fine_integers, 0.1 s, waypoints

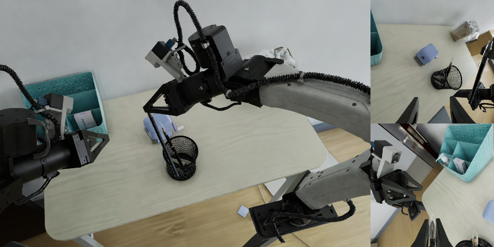R 245 -8 242, 13 88 -45, 65 -42 -64, 9. L 213 117 202, 49 -67 -56, -37 -74 57, 39. Camera -122 2 740, 52 -13 -84, -23 -97 0
24485,-785,24166,-19833,-6527,-5718,939,21274,11662,20177,22709,-2157,8037,3949

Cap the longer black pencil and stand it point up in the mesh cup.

22281,-1872,27142,-16109,-10382,-7339,246,20748,12077,18782,23071,-1992,7369,3978
